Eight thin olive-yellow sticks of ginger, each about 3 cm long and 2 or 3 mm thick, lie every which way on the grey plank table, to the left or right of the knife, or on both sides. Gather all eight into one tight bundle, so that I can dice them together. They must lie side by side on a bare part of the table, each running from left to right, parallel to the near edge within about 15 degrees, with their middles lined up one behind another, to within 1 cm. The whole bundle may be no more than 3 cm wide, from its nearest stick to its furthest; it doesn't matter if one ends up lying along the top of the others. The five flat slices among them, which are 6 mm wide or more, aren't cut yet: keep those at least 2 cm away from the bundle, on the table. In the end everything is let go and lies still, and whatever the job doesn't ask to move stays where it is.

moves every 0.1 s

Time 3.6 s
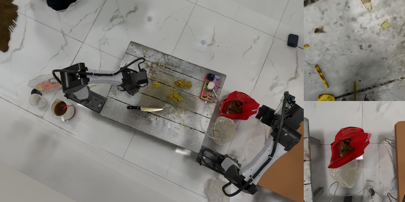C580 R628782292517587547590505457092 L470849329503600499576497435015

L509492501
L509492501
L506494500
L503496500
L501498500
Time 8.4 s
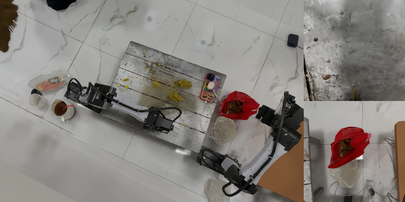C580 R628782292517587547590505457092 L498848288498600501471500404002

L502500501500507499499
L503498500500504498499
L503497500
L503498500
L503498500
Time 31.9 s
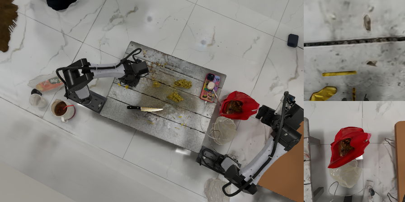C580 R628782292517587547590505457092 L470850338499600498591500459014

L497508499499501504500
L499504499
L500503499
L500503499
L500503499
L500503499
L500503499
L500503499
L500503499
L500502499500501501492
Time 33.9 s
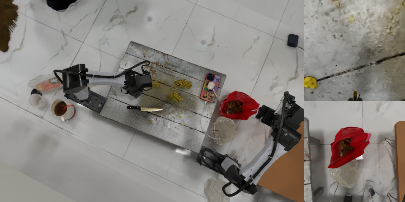C580 R628782292517587547590505457092 L477842322503600499573497432002

L538480436504543498499
L536488435503544499499
L536491434503545499499
L536496433502545499499
L535500432502546498499
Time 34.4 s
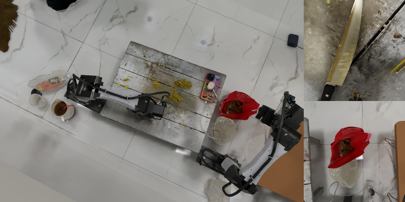C580 R628782292517587547590505457092 L489841296500600499524500403002

L529501444501546498499
L523499456501547499499
L515508476500540498499
L511518486499534498499
L506515493499523498499
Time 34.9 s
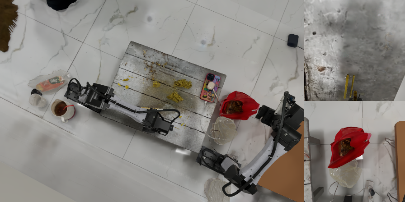C580 R628782292517587547590505457092 L497847285500600500477500403002

L498510497501515501499
L498502497500509500499
L500499496500505499499
L500499496500504500499
L500499496500503499499
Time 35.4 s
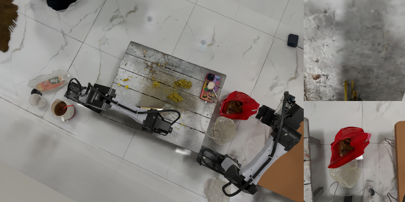C580 R628782292517587547590505457092 L497848286499600501469500405002

L500499496
L500499497
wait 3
L499503501500500501499
L498507501501500502499
L498507501
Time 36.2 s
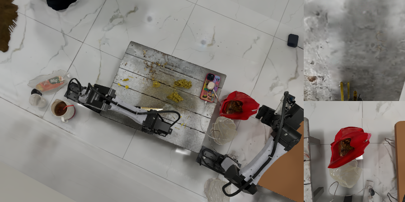C580 R628782292517587547590505457092 L497849285499600501467500406002

L498507501
L499505501500500502514
L499503500500500502508
L502490499499500498500
L506476498497500493500
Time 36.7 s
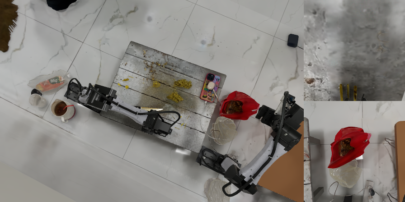C580 R628782292517587547590505457092 L497849285499600501467501406010

L500471513498500494500
L494468528498500494500
L486467548499500495500
L481470563500499497500
L478473568
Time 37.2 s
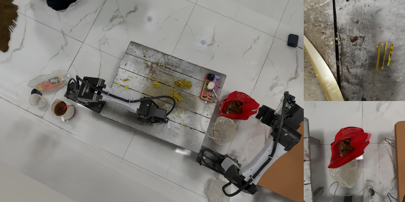C580 R628782292517587547590505457092 L492841300503600500469501405010

L476476568501502497500
L475482567502503498500
L474487566502504498500
L474493567502504499500
L473496567502505499500
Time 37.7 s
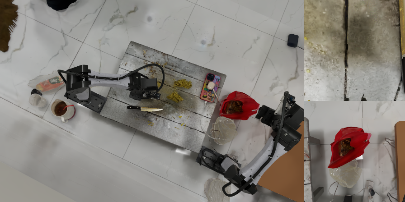C580 R628782292517587547590505457092 L481837329502600501472502404010

L473500567502505499500
L473503566502506498500
L480502553502506497500
L485500539502507497500
L493510520502506497500
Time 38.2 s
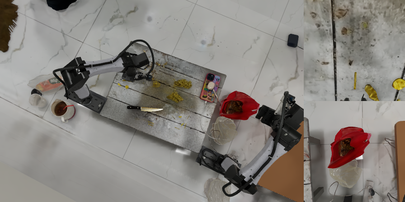C580 R628782292517587547590505457092 L472841352502600503470504405010

L497522509502504498500
L497517502
L495509501
L498502502
L499500502
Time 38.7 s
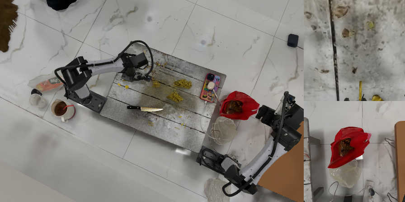C580 R628782292517587547590505457092 L472846353504600504467505406010

L498500502
L498500502
L498500502
L499500502
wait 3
L499505500499501502505
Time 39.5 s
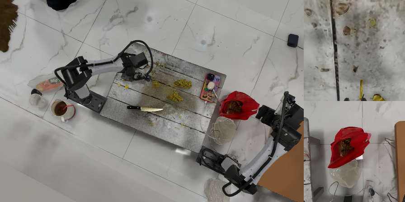C580 R628782292517587547590505457092 L471846353503600504467505406010

L498511500498501504505
L497514499497501505500
L497513499497501505500
L498510499498500504500
L498509499498500503500
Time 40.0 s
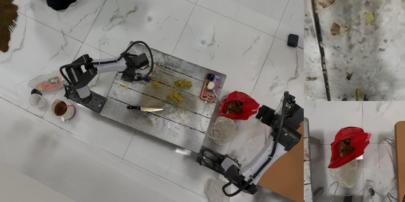C580 R628782292517587547590505457092 L470851353497600501466500406014

L500505499
L501503500
L501503500
L501503500
L501503500
L501503500
L501503500
L501503500
L501503500499500501493
L501502500499500501493
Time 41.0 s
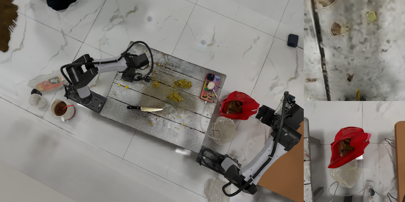C580 R628782292517587547590505457092 L470851353496600501467500406007

L500502499499500501491
L500502498
L505488501502500495500
L510474503504500490500
L515470488504500490500
